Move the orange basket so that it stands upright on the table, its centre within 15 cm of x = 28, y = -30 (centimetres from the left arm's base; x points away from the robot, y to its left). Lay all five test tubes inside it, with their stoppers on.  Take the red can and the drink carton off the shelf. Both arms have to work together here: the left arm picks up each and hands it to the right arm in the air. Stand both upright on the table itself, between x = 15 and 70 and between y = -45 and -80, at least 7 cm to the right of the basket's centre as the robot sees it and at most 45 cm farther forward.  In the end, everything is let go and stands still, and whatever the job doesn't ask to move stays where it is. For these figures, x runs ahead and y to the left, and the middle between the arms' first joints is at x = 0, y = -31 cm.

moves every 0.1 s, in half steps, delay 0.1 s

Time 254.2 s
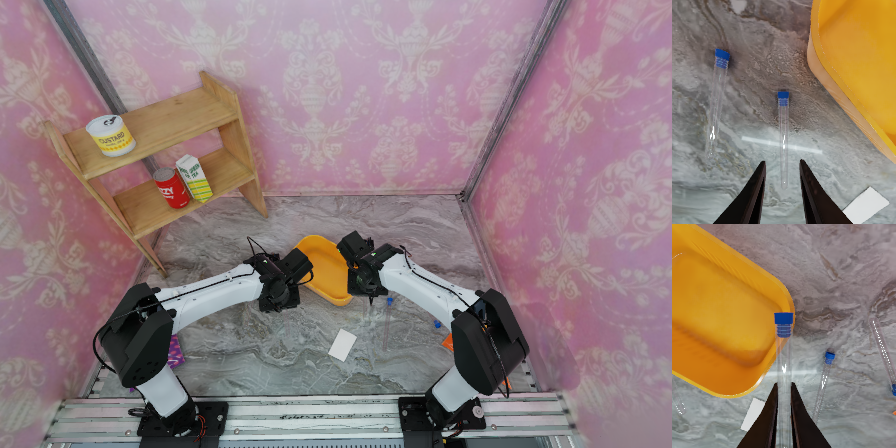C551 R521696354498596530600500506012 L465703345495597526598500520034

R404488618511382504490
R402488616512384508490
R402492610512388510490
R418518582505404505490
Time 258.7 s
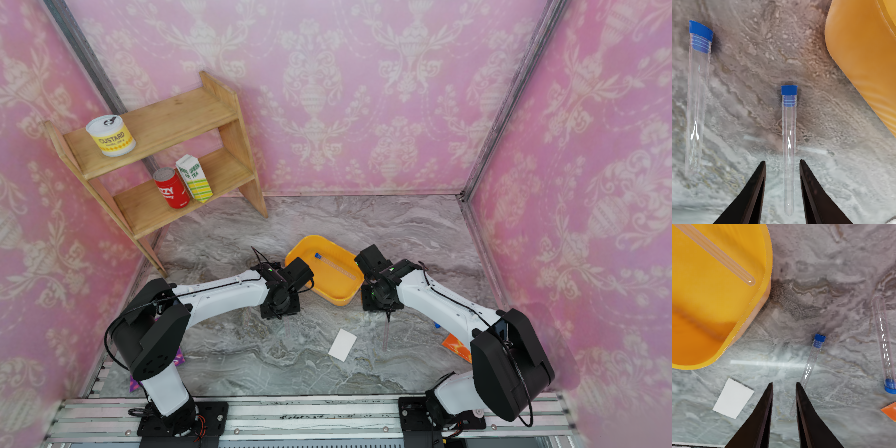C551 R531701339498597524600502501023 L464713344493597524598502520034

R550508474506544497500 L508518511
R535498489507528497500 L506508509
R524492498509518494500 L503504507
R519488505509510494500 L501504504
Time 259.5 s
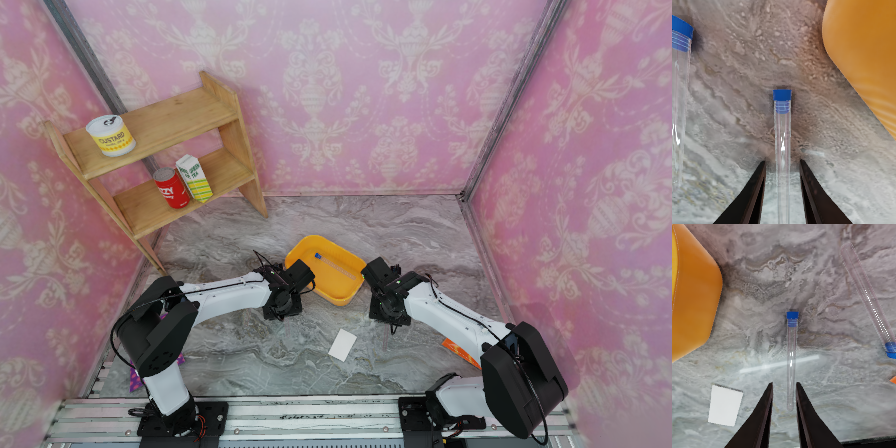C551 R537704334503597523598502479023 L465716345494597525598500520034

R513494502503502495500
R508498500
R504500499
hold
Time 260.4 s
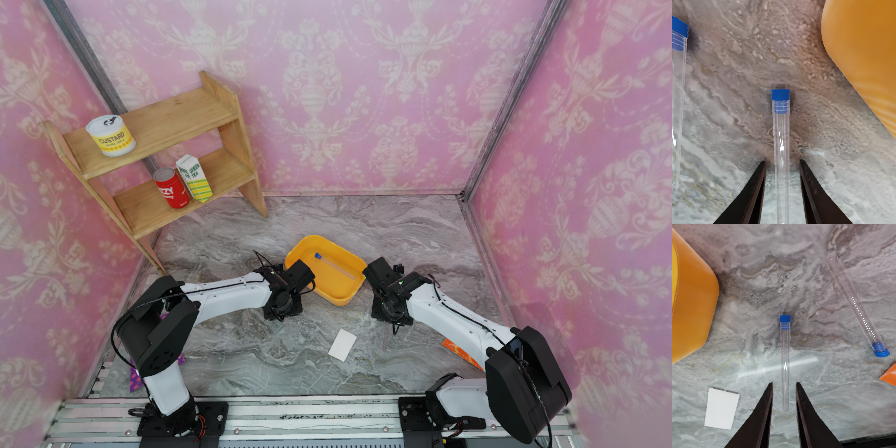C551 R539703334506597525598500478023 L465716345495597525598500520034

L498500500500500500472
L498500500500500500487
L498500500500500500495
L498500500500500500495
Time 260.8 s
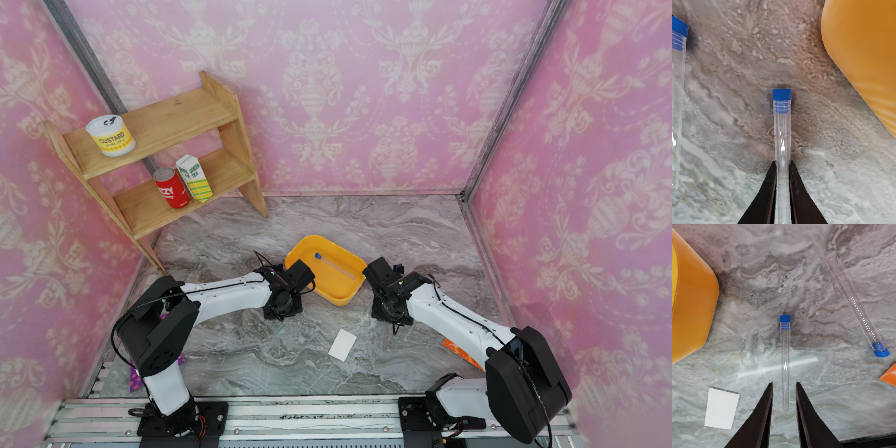C551 R539703334506597525598500478023 L465716345495597525598500520012

L498500500500500500495
L498490500
L498480498
L498454498
L500428502
L512400512506492497490
L525380524511482492490
L545388543518464488490
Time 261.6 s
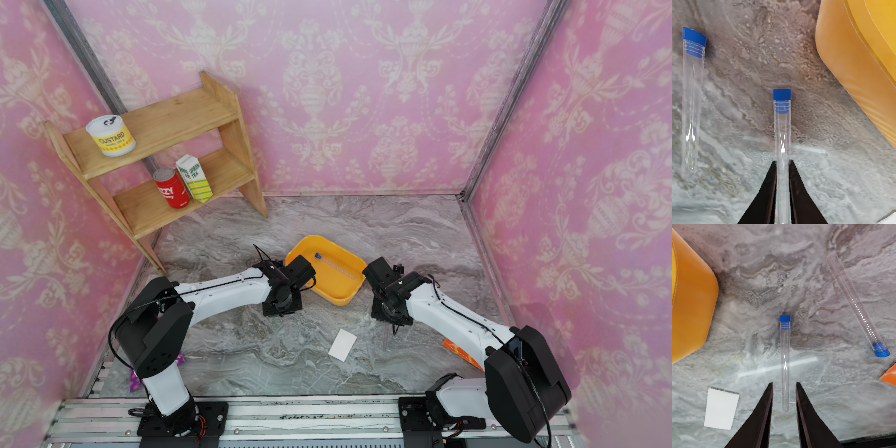C551 R539703334506597525598500478023 L466710346494597524598501520012

L555404553520448488490
L572436570526428487490
L586468580526412485490
L579496577522410488490
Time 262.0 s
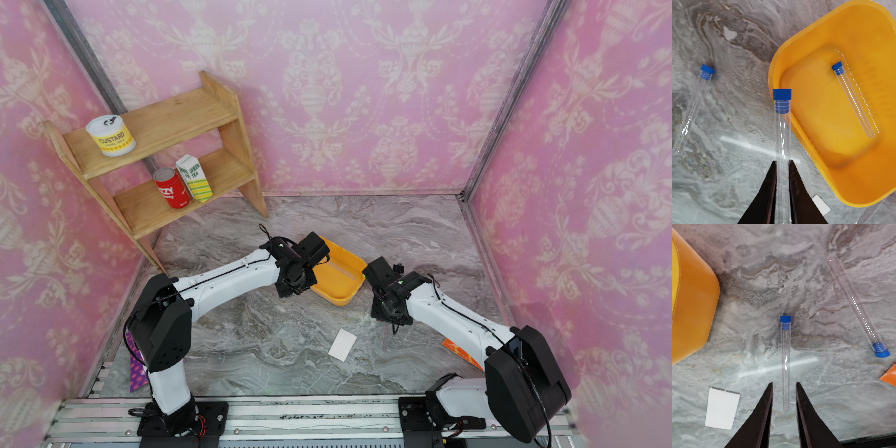C551 R539702335506597525598500478023 L480696358495594534588488546012

L570502570521412490490
L543520547506426501490
L524534528494440509490
L496556499476460513490
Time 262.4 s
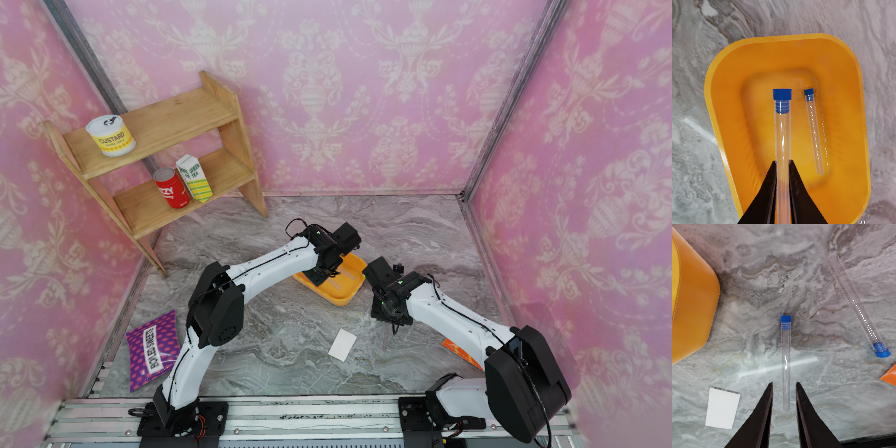C551 R539702335505597525598500478023 L492700369489593536568481571012

L478570478466476514490
L471562465465488511490
L475548474472492505490
L485526485484494501490
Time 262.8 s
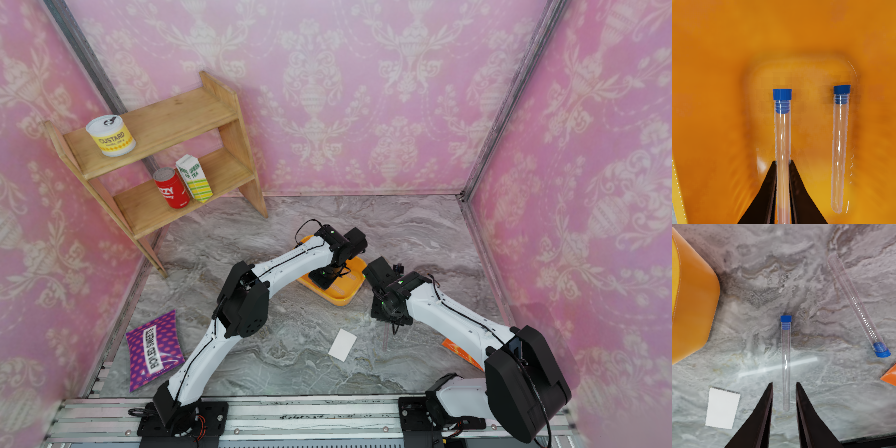C551 R539702335505597525598500478023 L491713368480596520560496580012

L492516487490496500490
L494512489492498501490
L494508491
L495504495
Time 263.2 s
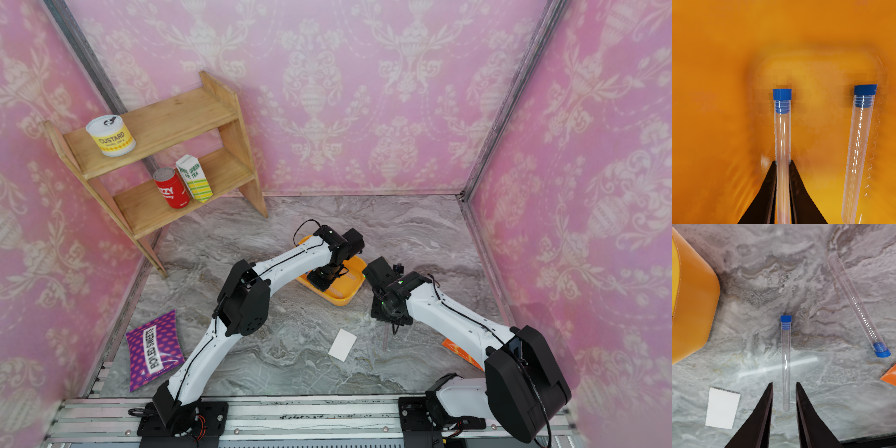C551 R539702335505597525598500478023 L491714367481597517559498580012

L493504495
L493504497
L493504497
L493504497
L493502497
L495500497
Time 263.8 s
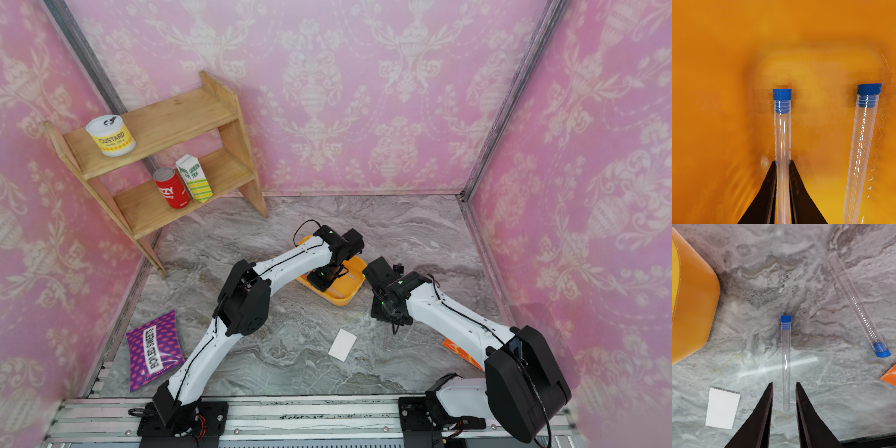C551 R539702335505597525598500478023 L491715367480597516559499580012

L497500496
hold
hold
hold
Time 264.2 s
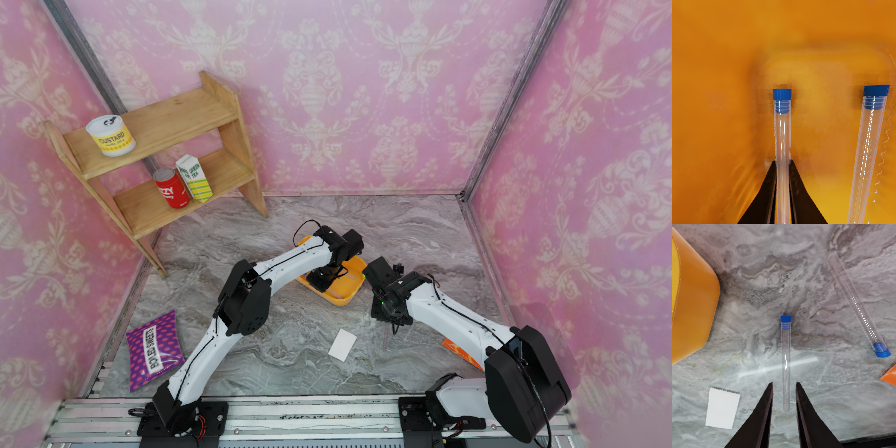C551 R539702335505597525598500478023 L490715366479597515559501581012

hold
hold
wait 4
R500500500500500500511 L502496502502500500514
R500500500500500500511 L500496502502500500512
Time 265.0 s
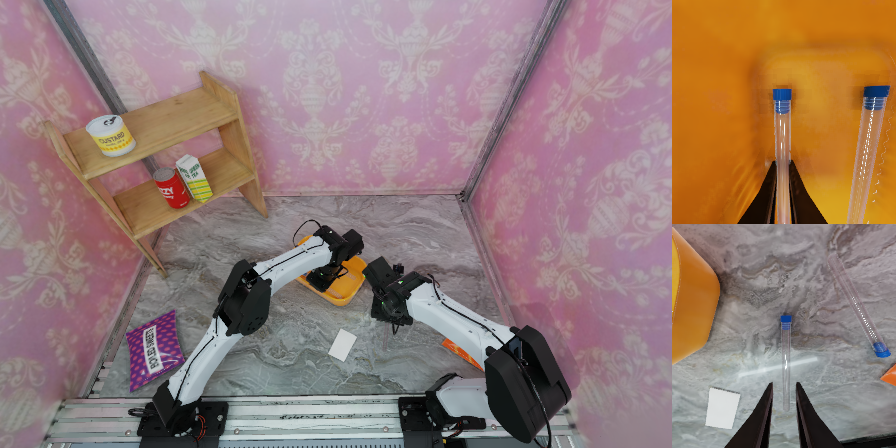C551 R539702335505597525598500478025 L490715366479597515559500581012

R500500500500500500506 L502486502507500503510
L503474504509498504500
L503452507517498505500
L502438510524498508500
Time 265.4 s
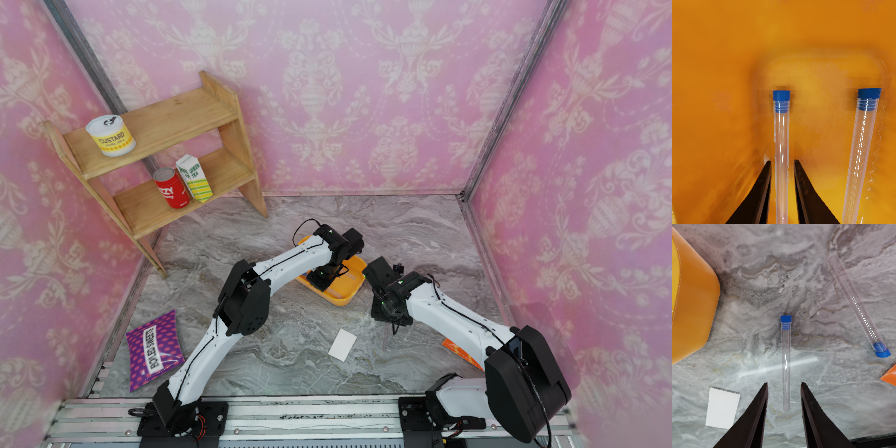C551 R539702335505597525598500478033 L490713367479596516558498582023

L501424506532498508500
L503404507538498505500
L504382511544496498500
L503368516550496493500
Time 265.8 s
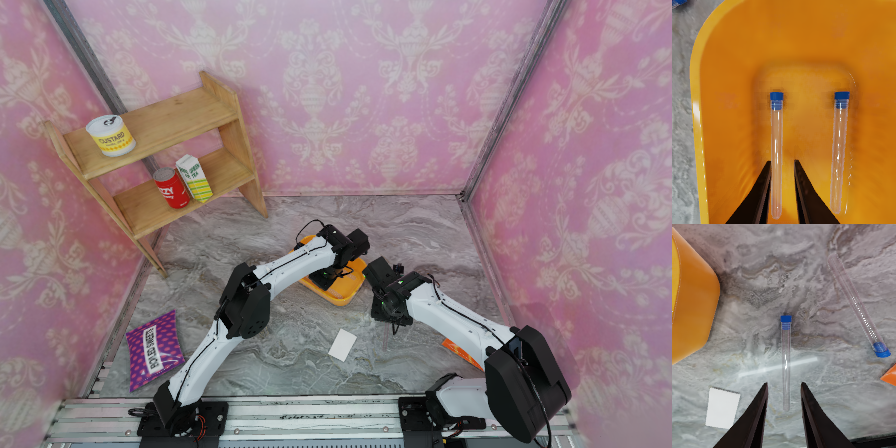C551 R539702335505597525598500478033 L491707368475593526557492582023

L493372516547500489500
L489386516544506486500
L467416506530522488500
L449436501519536492500
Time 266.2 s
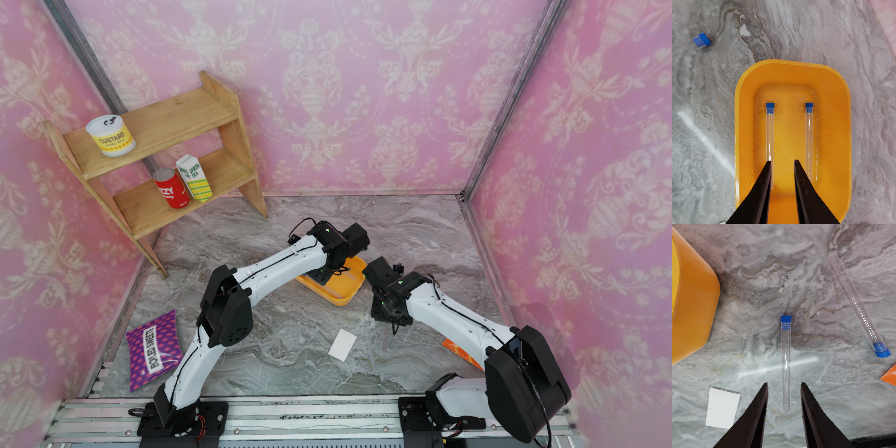C551 R539702335505597525598500478033 L488692367479588543557475578023

R502506500 L421464490502556500500
R502510500 L400482488491572504500
R502524500 L384506479479586508500
R502538498 L385518473476596511500
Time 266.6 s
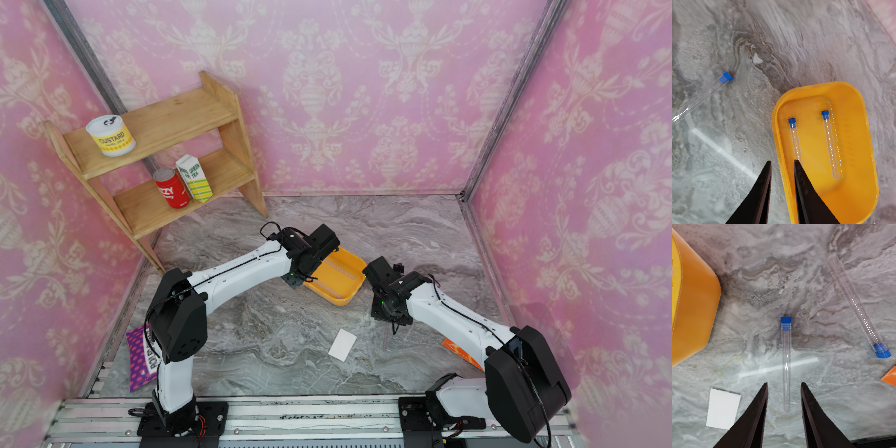C551 R538702335505596526597501478033 L472691363484590541573483566023

R505558493 L393528471478604510500
R507570493 L396536468479606510500
R505564495 L411536472487600507500
R502554500 L427532479493590503500
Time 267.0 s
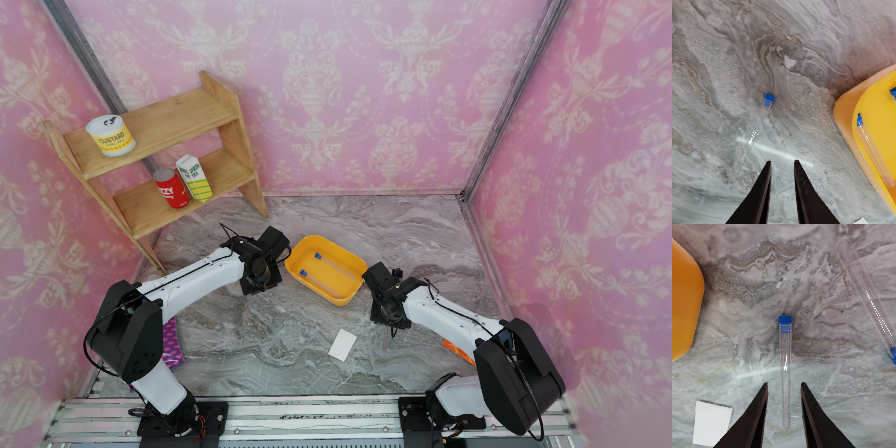C551 R539711335506597524597500477033 L446700355492596525596501529023

R498538500 L457518490500574500500
R500528500 L478508500506558497500
R501518496 L498496509511540494500
R503516493 L506488511513526493500
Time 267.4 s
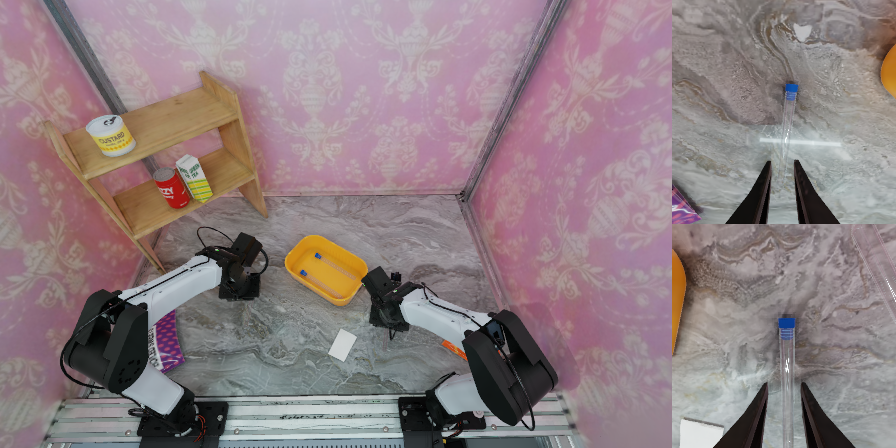C551 R538714336505596526597501477033 L438705352496598520600503504023

R506514489 L510484512513518493500
R508516486 L510484512513512493500
R508516486 L508484511513508493500
R507516484 L508484511513506493500
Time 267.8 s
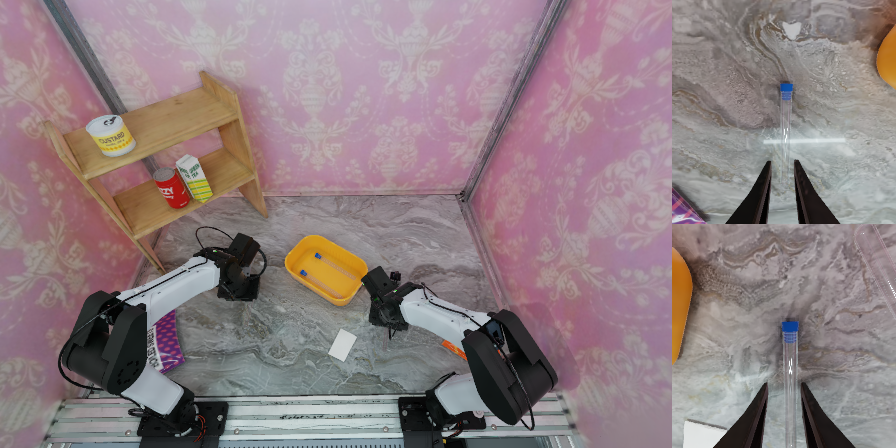C551 R538715336504596527597502477033 L438705352498598521600502497023

R506512489 L506486509509504494500
R503506493 L503492507506502497500
L501500504
hold
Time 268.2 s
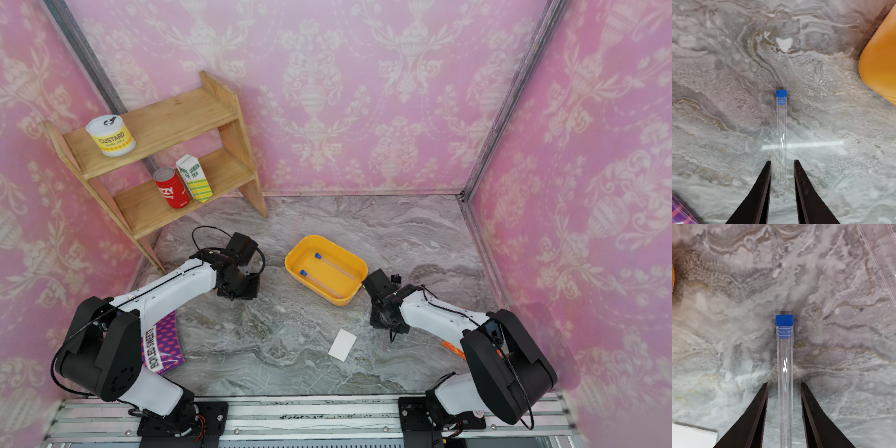C551 R539716335505597525597501478033 L439703353501597526600500494023

hold
hold
hold
R500500500500500500473
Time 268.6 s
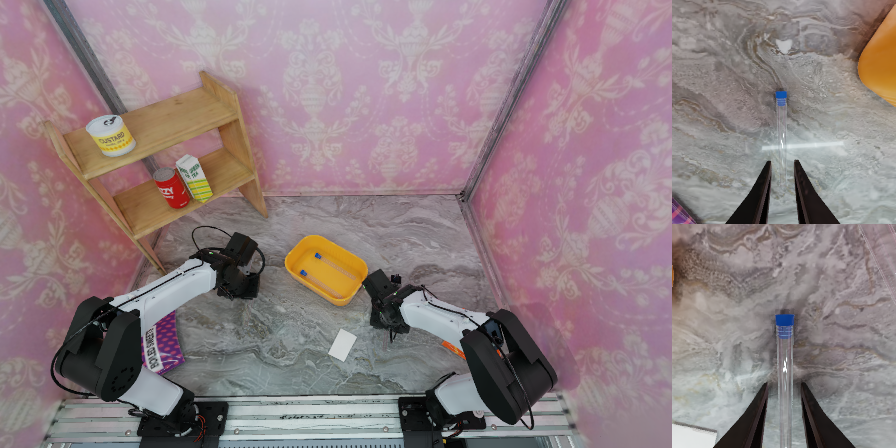C551 R539716335505597525598500478033 L439703353502597526600500494023

R500500500500500500473
R500500498500500500487
R500500500500500500494
R500500500500500500494
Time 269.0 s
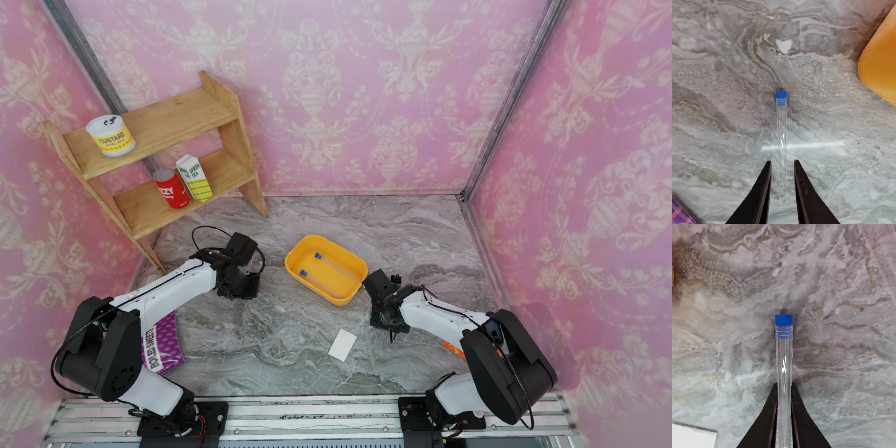C551 R539716335505597525598500478012 L439703353502597526600500494023

R500500500500500500495
R500490500
R500480498
R500450498
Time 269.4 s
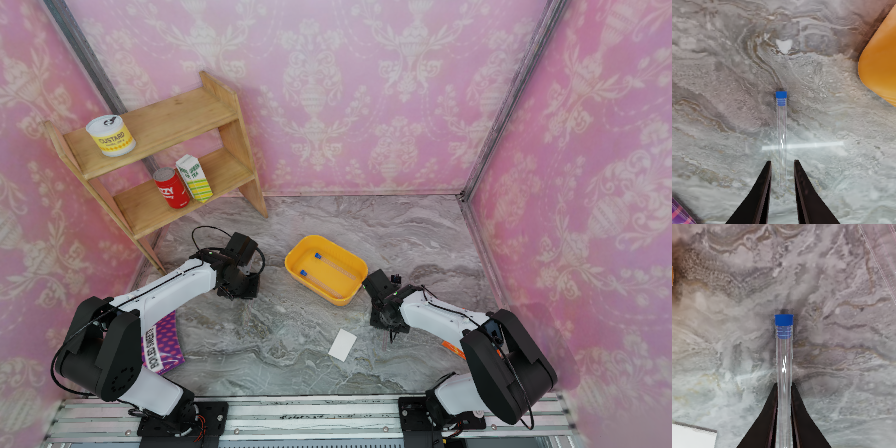C551 R539716335505597525598500478012 L439703353502597526600500494023

R500422500
R494388509504498501490
R490370512504494501490
R477386519504478499490
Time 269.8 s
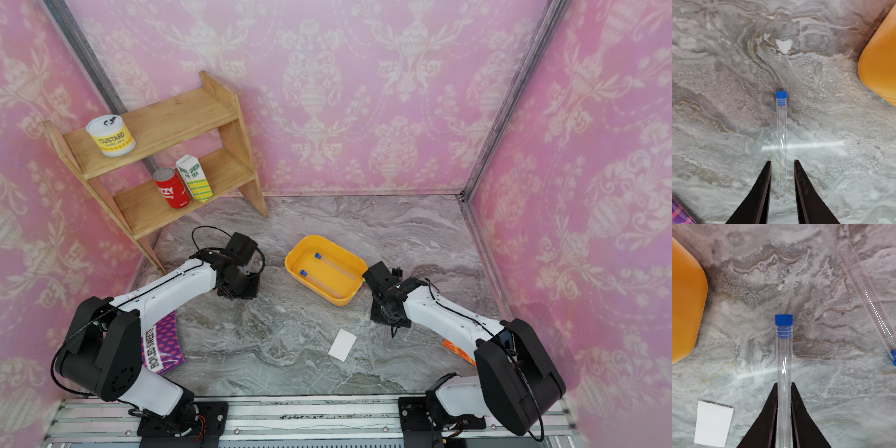C551 R538706336504596526598501478012 L439703353502597526600500494023

R464406527501466496490
R437440546503444495490
R411462567505426495490
R390482588509410496490
